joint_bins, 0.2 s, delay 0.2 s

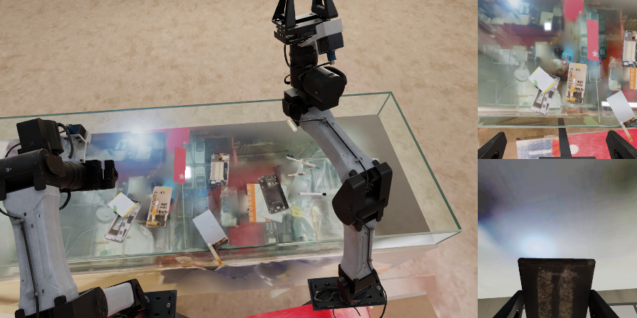R joints 21 116 117 70 0 -6, 426 -143 664, 29 11 95, 27 -96 3, 60. L joints 14 76 97 -85 7 11, 267 346 310, 45 0 -89, 1 -100 1, 95. Camera -99 7 923, 54 -3 -84, -7 -100 -2

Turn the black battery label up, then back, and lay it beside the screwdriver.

128 128 128 130 128 128 147 128 128 128 128 128 128 255
